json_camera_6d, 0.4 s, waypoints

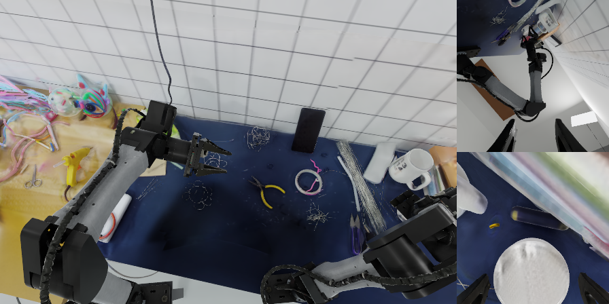R 566 192 786, 40 18 90, 54 75 -39, 92. L -10 24 620, 96 23 14, 25 -95 -16, 42. Camera 819, 0 -46 -89
{"right": {"position": [0.566, 0.192, 0.786], "rotation": [0.745, -0.635, -0.205, 0.535, 0.752, -0.385], "gripper": 0.092}, "left": {"position": [-0.010, 0.024, 0.620], "rotation": [-0.093, -0.185, 0.978, 0.253, -0.955, -0.156], "gripper": 0.042}}

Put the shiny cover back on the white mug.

{"right": {"position": [0.571, 0.191, 0.792], "rotation": [0.748, -0.636, -0.189, 0.542, 0.750, -0.378], "gripper": 0.089}, "left": {"position": [-0.010, 0.025, 0.620], "rotation": [-0.093, -0.188, 0.978, 0.254, -0.954, -0.159], "gripper": 0.042}}
